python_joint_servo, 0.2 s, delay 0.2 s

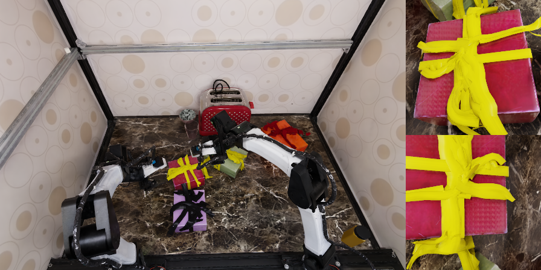R joints 37 121 108 -48 -19 -70, 384 53 143, 16 53 -83, 90 27 34, 71. L joints 12 87 51 -37 52 82, 316 233 121, 35 -73 -59, -94 -28 -20, 71. Camera -121 77 877, 64 -2 -77, -3 -100 0
right.servo_j([0.644, 2.111, 1.878, -0.844, -0.338, -1.221])
right.gripper.move(0.071)
left.servo_j([0.201, 1.524, 0.896, -0.648, 0.904, 1.440])
left.gripper.move(0.071)

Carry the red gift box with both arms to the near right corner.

right.servo_j([0.643, 2.140, 1.885, -0.862, -0.338, -1.226])
right.gripper.move(0.070)
left.servo_j([0.193, 1.528, 0.920, -0.605, 0.921, 1.414])
left.gripper.move(0.070)
